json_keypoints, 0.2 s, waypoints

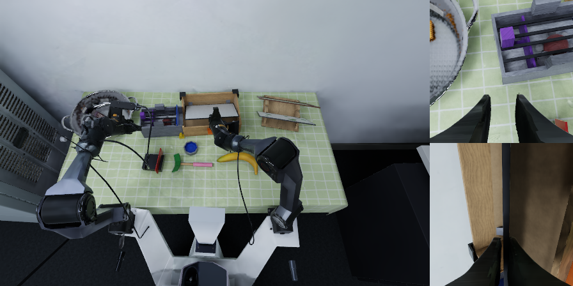R 419 -38 103, 82 22 -53, -53 -4 -85, 4. L 327 288 183, 56 -7 -83, -12 -99 0, 20. Camera -142 -29 938, 46 -2 -89, 0 -100 2
{"right": {"points": [320.5, -64.4, 166.1, 425.5, -37.8, 113.2, 412.9, -38.8, 93.0]}, "left": {"points": [260.6, 296.1, 282.0, 324.9, 268.0, 182.6, 329.8, 307.8, 182.6]}}

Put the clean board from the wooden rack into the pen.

{"right": {"points": [327.1, -64.4, 164.2, 430.1, -37.7, 107.9, 419.2, -38.6, 91.1]}, "left": {"points": [260.7, 296.1, 281.9, 324.9, 267.9, 182.5, 329.8, 307.8, 182.5]}}
